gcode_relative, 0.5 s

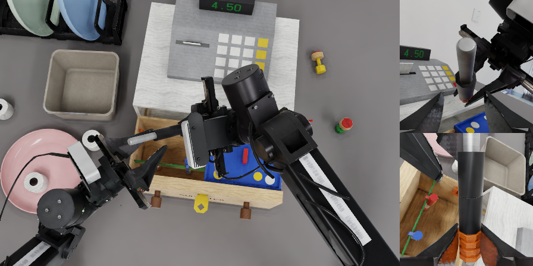R 363 31 230, 15 67 -72, 90 21 39, 20. L 327 83 248, 67 -73 15, -74 -63 24, 38. Camera 160 5 907, 28 0 -96, 6 -100 2

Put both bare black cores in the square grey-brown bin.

T1 G91 G1 X-0.2 Y0.0 Z0.3 A0.0 B0.0 C0.0 S0.0
T2 G91 G1 X12.2 Y-14.8 Z4.1 A0.0 B0.6 C0.0 S38.6
